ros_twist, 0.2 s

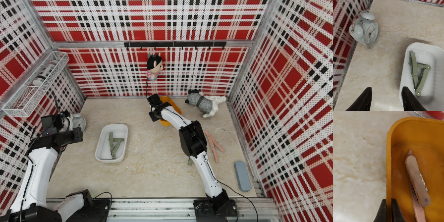R 525 -6 78, 52 17 -84, 49 -86 13, 6. L 288 379 225, 61 13 -78, 21 -98 0, 42. Camera -120 -73 902, 64 0 -77, 0 -100 0

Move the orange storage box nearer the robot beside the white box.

right_twist: {linear: {x: -0.105, y: 0.067, z: -0.014}, angular: {x: -0.01, y: -0.02, z: -0.30}}
right_gripper: {position: 0.000}
left_twist: {linear: {x: 0.000, y: 0.000, z: 0.000}, angular: {x: 0.00, y: 0.00, z: 0.00}}
left_gripper: {position: 0.043}
